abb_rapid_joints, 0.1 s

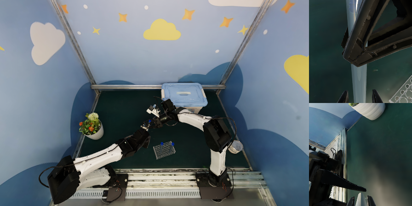R joints 36 114 81 -22 -59 -2, 283 82 156, -27 88 -40, 72 -10 -68, 13. L joints -50 65 34 -16 -18 -19, 237 103 112, 65 -28 -71, -40 -92 0, 29. Camera -119 50 884, 64 -1 -77, -1 -100 0
T_ROB_R: MoveAbsJ [36.4,113.5,81.2,-21.7,-59.0,-1.8], vmax, fine, tool0;
T_ROB_R: g_MoveTo 13.3;
T_ROB_L: MoveAbsJ [-50.0,65.2,33.8,-15.7,-18.3,-19.4], vmax, fine, tool0;
T_ROB_L: g_MoveTo 29.2;

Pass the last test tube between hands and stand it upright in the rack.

T_ROB_R: MoveAbsJ [36.3,112.9,80.9,-22.2,-58.6,-2.4], vmax, fine, tool0;
T_ROB_R: g_MoveTo 4.1;
T_ROB_L: MoveAbsJ [-51.6,61.2,34.7,-20.9,-19.4,-20.6], vmax, fine, tool0;
T_ROB_L: g_MoveTo 29.7;
